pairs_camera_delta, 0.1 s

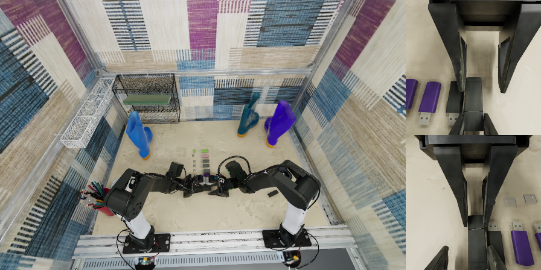R 38 284 887, -83 38 42, -3 -77 64, 40. L -10 281 894, 82 32 47, 7 77 -63, 18. Camera 896, -1 -64 -77

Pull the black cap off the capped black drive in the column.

R: position x=+0 y=+2 z=+1 rotation rx=-0.6 ry=+0.5 rz=-0.3 grip=+1 | L: position x=+1 y=+5 z=-9 rotation rx=-0.9 ry=+2.6 rz=+0.3 grip=-14
